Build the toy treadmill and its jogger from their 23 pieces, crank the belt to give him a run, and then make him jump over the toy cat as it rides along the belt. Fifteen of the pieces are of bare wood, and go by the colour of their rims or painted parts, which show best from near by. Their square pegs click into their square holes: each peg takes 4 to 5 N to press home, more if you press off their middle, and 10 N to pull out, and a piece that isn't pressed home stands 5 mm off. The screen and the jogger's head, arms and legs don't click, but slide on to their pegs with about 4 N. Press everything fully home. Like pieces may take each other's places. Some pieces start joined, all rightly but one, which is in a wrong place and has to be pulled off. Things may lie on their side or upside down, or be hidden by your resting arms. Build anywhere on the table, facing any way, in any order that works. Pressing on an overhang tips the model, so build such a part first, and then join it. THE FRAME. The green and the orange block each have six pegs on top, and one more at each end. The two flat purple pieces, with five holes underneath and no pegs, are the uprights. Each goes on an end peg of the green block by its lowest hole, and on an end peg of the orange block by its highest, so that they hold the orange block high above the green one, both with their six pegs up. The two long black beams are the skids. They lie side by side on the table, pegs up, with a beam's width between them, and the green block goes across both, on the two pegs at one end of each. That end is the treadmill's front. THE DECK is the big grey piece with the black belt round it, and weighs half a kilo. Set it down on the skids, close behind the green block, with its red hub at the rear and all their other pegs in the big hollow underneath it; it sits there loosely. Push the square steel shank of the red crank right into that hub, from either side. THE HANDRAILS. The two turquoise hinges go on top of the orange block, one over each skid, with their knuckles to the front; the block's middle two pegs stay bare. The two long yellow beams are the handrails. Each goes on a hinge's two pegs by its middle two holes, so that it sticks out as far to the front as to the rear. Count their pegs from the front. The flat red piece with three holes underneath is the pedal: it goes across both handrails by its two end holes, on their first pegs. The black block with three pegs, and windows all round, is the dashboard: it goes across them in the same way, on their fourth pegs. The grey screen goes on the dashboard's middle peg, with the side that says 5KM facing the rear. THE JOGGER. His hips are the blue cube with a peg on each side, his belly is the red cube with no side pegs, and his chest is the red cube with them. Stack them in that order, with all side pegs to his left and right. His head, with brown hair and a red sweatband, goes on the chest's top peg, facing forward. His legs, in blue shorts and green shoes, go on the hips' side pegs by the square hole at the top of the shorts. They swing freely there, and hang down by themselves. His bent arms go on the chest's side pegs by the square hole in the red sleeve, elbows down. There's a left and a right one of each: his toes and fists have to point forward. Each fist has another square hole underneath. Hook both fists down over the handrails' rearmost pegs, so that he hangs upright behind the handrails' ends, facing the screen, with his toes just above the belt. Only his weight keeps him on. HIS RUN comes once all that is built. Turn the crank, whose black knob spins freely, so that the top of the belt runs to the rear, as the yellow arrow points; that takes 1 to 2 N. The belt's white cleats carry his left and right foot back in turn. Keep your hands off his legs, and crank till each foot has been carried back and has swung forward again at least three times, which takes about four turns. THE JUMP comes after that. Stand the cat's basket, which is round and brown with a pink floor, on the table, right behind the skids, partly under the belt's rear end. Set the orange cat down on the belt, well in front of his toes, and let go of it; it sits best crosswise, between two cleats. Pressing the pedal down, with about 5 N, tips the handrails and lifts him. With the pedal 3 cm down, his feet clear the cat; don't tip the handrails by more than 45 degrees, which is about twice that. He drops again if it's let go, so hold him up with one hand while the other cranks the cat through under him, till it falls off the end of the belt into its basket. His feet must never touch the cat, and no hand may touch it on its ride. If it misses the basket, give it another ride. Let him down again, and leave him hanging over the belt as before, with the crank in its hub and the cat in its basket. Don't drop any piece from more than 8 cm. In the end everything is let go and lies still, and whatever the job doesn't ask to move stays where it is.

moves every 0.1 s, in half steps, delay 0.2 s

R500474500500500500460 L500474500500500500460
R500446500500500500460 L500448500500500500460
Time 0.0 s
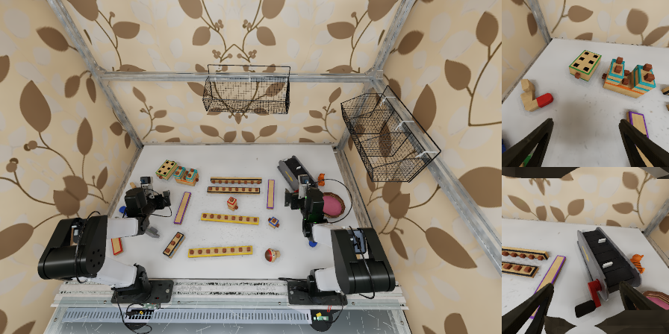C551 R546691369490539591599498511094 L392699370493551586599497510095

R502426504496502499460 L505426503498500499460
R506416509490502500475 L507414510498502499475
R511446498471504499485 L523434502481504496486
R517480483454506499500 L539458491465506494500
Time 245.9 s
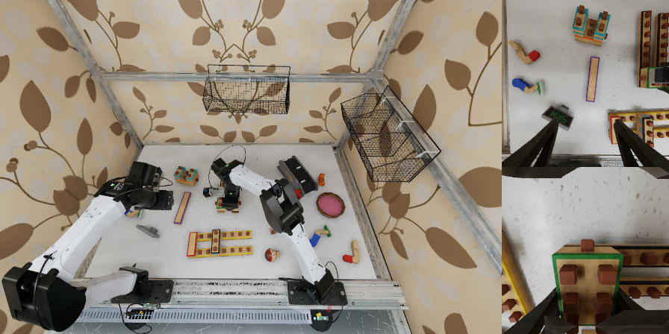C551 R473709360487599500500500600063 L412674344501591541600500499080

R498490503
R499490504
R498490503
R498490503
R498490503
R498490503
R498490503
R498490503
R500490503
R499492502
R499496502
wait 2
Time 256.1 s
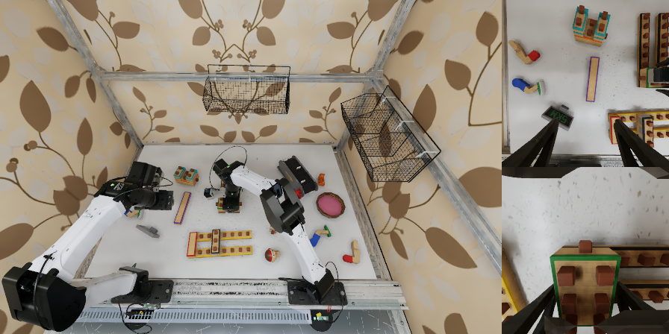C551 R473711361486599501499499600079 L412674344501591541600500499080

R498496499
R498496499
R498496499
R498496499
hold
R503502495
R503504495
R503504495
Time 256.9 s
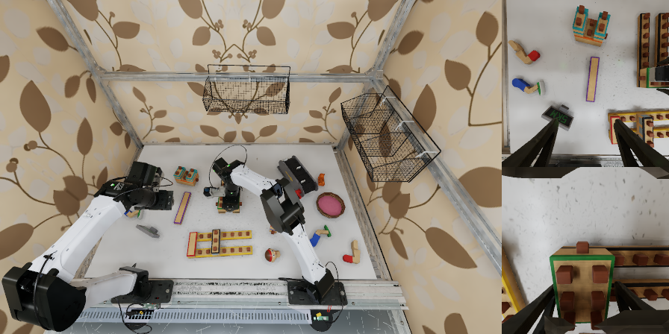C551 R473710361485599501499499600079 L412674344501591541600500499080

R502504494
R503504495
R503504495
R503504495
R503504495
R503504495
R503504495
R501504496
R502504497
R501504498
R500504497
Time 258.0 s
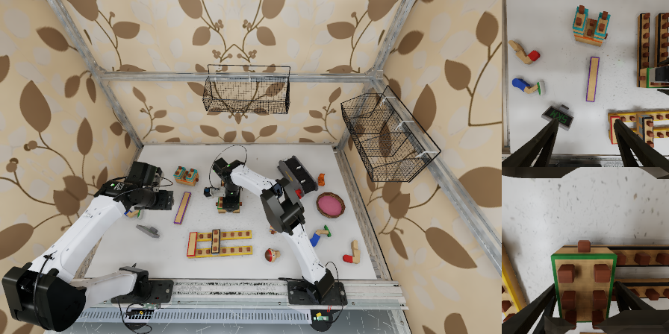C551 R473710361486599501499499600079 L412674344501591541600500499080

R500504497
R500504497
R501504498
R501504498
R501504498
R501504498
R504478498 L521512512497524498510
R508452499 L543524526492546494510
R513424502500504500500 L565534536491568489505
R520404507502510501500 L579534544494580484500
R550396513499534502500 L584524548502588480500
R573388518496558502500 L587520550510590475500
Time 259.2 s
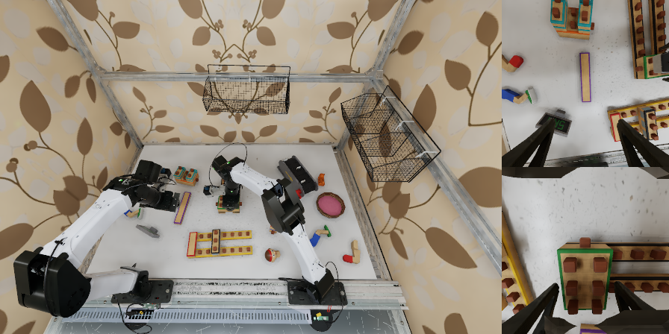C551 R474704361486599500500500600079 L419681346512594531597496475089

R591388521496578502500 L587520547515592472500
R595390521496588502500 L586520544518590468500
R594400513495592504500 L586518541522590466500
R593406507495592504500 L584516540527588463500
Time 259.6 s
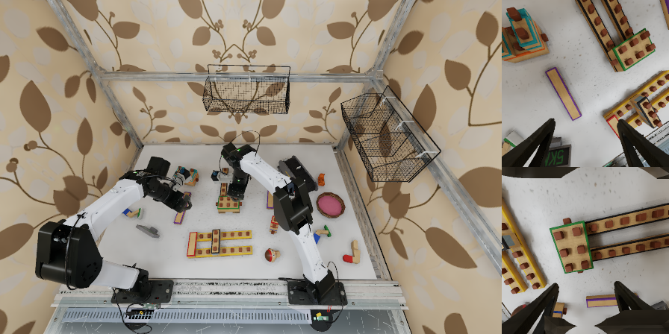C551 R484691365486599502526502597079 L429687351531593522580487442089

R592412502495594504500 L582514536532586459500
R592414499495594504500 L582514534534586456500
R589422499495594504478 L580512532539582452500
R589430499493594503478 L580512530542580449500
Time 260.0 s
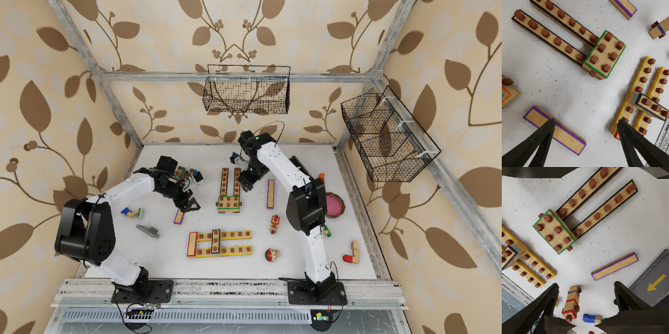C551 R501677367487599505570506572079 L441694356553584510543483411089

R584450503492592501488 L585522522538566453500
R577466506490590500500 L593530517535554458500
R561492514487578498500 L572518512525534469500
R547510521486568495500 L551502504517522476500
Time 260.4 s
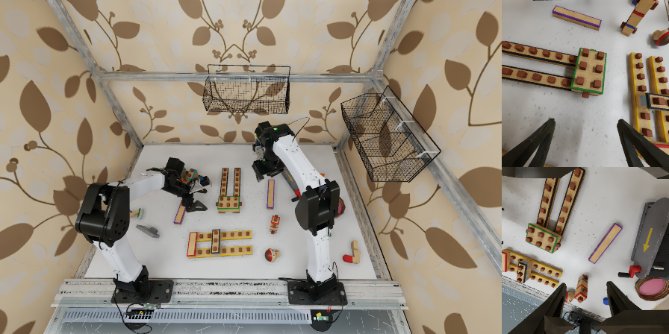C551 R514670368489599505594509534058 L451701360570572502510492401089

R529552535482552494500 L524490500510512483500
R519598543475542490500 L512492496502506487500
R514640546468532487500 L509496491498506489500
R512658548468528487500 L507498490497504490500
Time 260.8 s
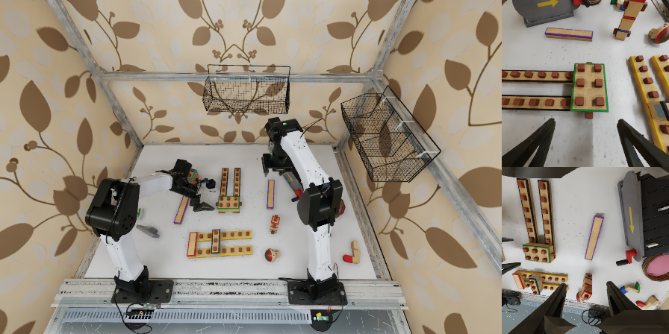C551 R519674373491600501599509505058 L456701362574567501502500400089

R510652531472520487500 L507498490497504490500
R510642514478516489500 L507500490496504492500
R507586507489510492500 L505500489496504492500
R505546506496506495500 L506500487494504491500
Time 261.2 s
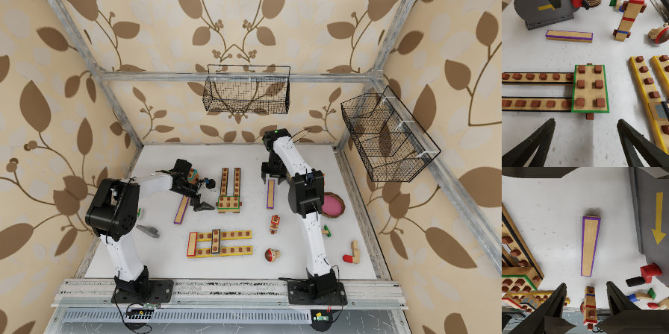C551 R520699377496598483600503494058 L457701362575567502501501400089

R503520510501504496500 L506500487494504491500
R505512506 L505500489494502491500
R505512503 L505500489494502491500
R505512503 L505500489496502492500
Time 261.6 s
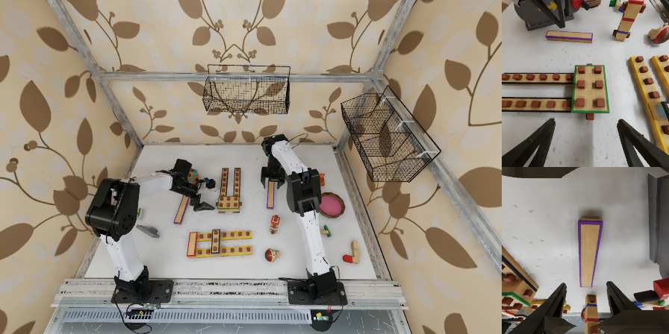C551 R520703377497598481600502492058 L457701362575566501501501400089

R505512503 L506502487493504493500
R505512503 L505500486493504493500
R505512503 L505500486493502493500
R505512503 L505500486493502493500
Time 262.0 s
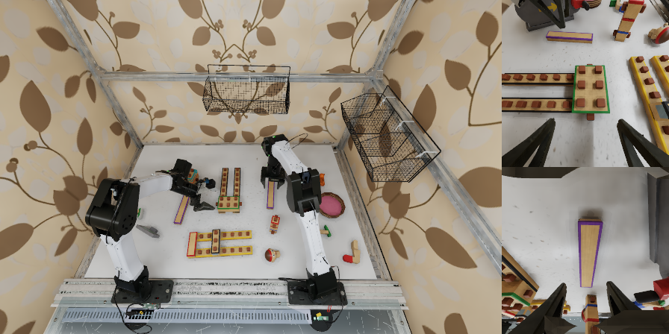C551 R520703377497598482600502492058 L457701362575566502501502400089

R505512503 L505500486493502493500
R505512503 L505500486493502493500
R505512503 L505500486493502493500
R503510502 L505500489495502494500
R503506502 L504500491495502494500
L504500491495502494500
L504502491495502494500
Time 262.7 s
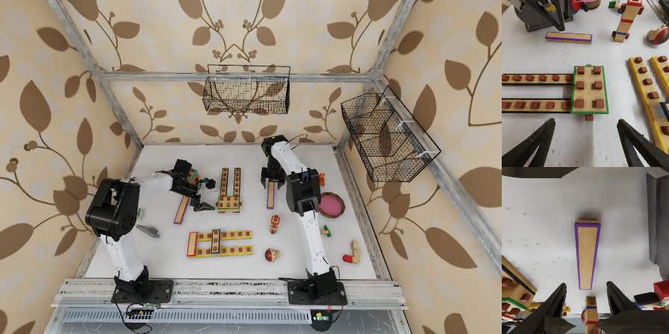C551 R521705378498598481600500491058 L457701361575566501501501400089

L503502492495502497500
L503502492495502497500
L503502492495502497500
L503502492495502497500
L503502492495502497500
L503502492495502497500
L501502491495502497500
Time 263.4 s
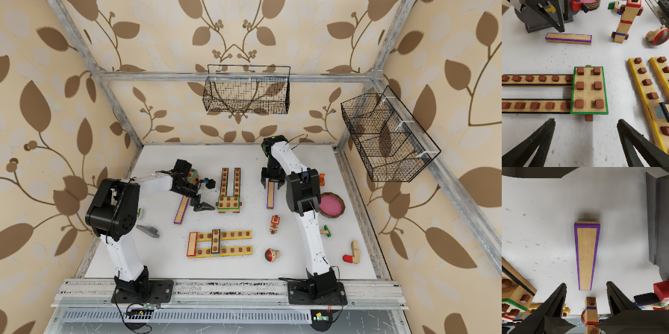C551 R521705378499598481600500491058 L457700361576565501500501400089

L501502496
L500502497
hold
hold
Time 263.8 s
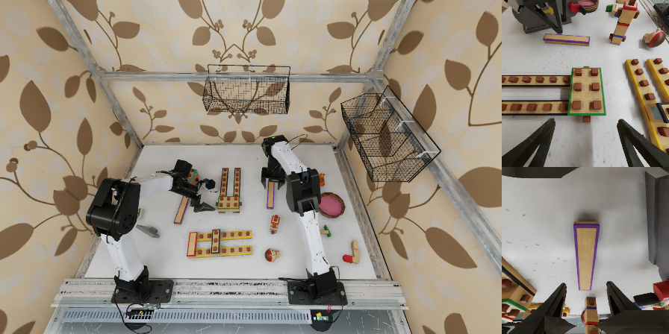C551 R521705378499598481600500491058 L458701360577564499499499400089

hold
R498516499502502501500 L510510500
R498532499 L522518501
R498538496 L526522501502498501500
R497528498 L528524503
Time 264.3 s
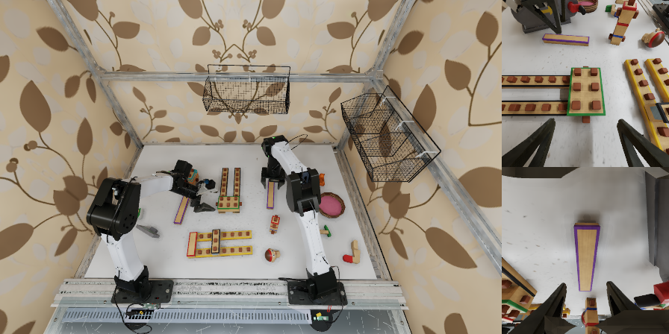C551 R521707378499598481600500491058 L458702360577564499499499400089

R497520500 L525520503
R497518498 L520518507
R497514498 L517518507
R496508499 L515520506
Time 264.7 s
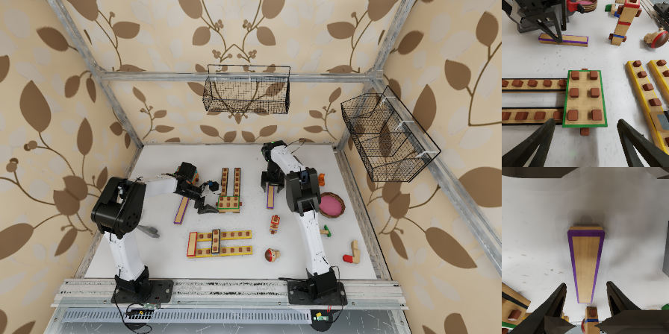C551 R521712377499598481600499491058 L462704360577563498499498400089

R495508497 L515520506
R496508495 L514520508
R496504495 L510516507502496504500
R496496495 L505514506502496504500
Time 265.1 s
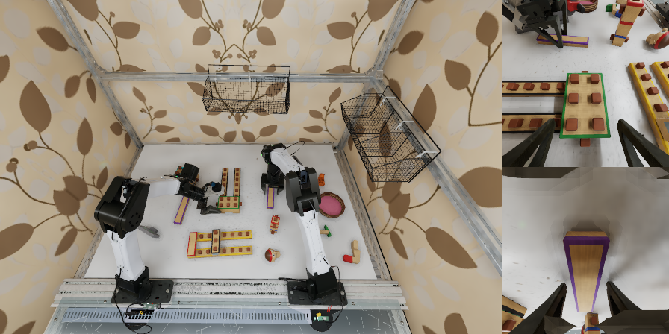C551 R521716377499598481600500490058 L464706360578563498499498400089

R496496495 L503510507502496504500
R495496497503500502460 L501508506504496505460
R495496497503500502460 L501508506504496505460
R498496496503500500469 L500508503504498505469
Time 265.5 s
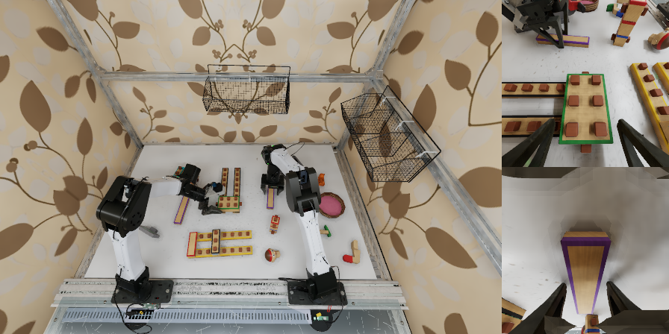C551 R521716377498598481600500490039 L465706360578562498499498400070

R499496494503500500478 L500508503502498504477
R499496494503500500478 L500508503504498505477
R499496494503500500478 L500508503502498504477
R499496494 L500508503
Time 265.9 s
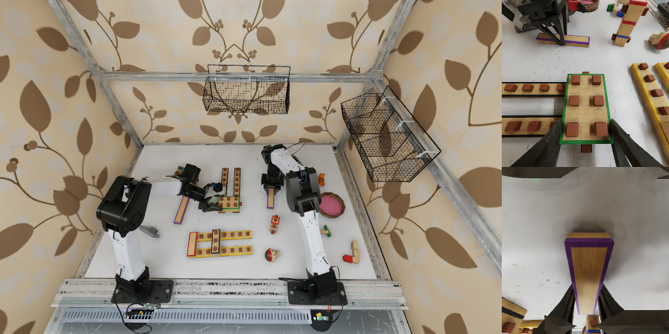C551 R521716377498598482599500490031 L465707360578562498499498400063

R499496494 L500508503
R499496494 L500508503
R499496494 L500508503
R499498494 L500508503
R499498494 L500508503
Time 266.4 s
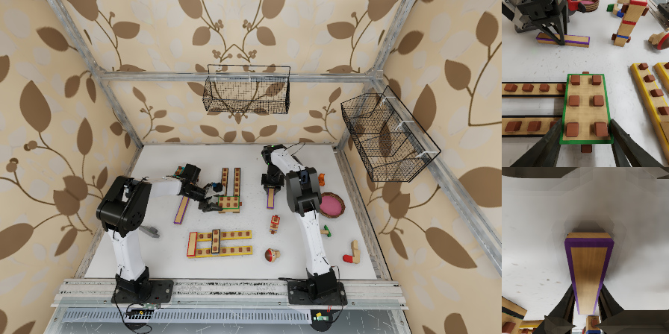C551 R521716377498598483599501490031 L465707360578562498499498400063

R501498496 L500508503
R501498496 L500508503
R501498496 L500508503
R501498496 L499508502
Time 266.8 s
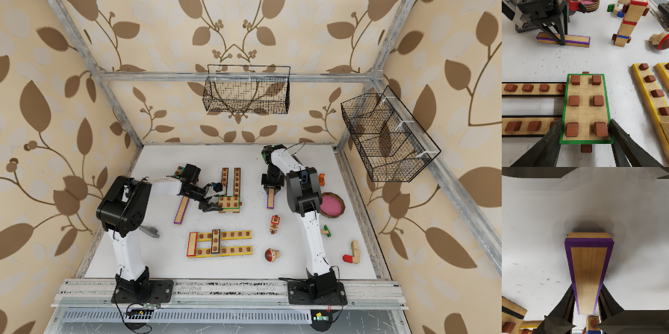C551 R521716377498599483599501489031 L465707360578562499500498400063

R501498496 L499508502
R502498497 L499508502
R502472497 L497508500
R502444497 L499508502
